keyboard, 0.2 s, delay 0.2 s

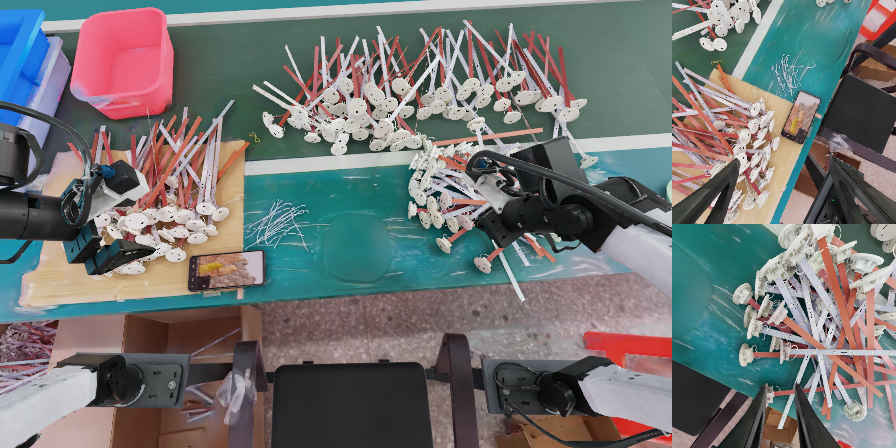R 283 591 247, -13 93 34, 80 -10 59, 26. L -314 490 194, 46 85 24, 49 -1 -87, 91. Camera 708, 0 93 37, 100 0 0

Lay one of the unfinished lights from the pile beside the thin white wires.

R> a1 f8 w3 l1
